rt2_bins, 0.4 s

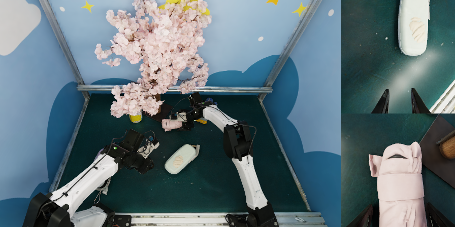R 504 -8 26, 13 61 -78, 96 12 25, 77. L 217 135 117, 22 -44 -87, -65 -73 20, 30. Camera -122 67 891, 63 -3 -78, -1 -100 3

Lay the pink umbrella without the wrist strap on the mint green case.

0 128 128 128 128 128 128 35 128 128 128 128 128 128 169
